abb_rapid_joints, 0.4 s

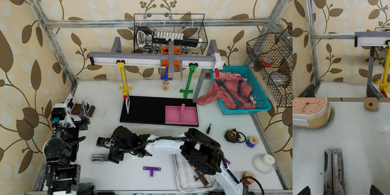R joints 65 130 88 2 -14 -15, 207 257 66, 7 79 -60, 100 -6 4, 75. L joints 6 24 30 5 1 0, 257 325 379, 98 8 20, 8 -100 -2, 68. Camera -115 49 881, 62 2 -78, 0 -100 -2
T_ROB_R: MoveAbsJ [65.4,130.4,88.4,2.3,-14.4,-15.4], vmax, fine, tool0;
T_ROB_R: g_MoveTo 75.3;
T_ROB_L: MoveAbsJ [5.8,24.4,30.1,5.1,0.7,0.2], vmax, fine, tool0;
T_ROB_L: g_MoveTo 68.1;

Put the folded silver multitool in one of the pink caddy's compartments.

T_ROB_R: MoveAbsJ [65.9,133.1,91.5,-1.4,-17.2,-16.2], vmax, fine, tool0;
T_ROB_R: g_MoveTo 75.5;
T_ROB_L: g_MoveTo 67.8;
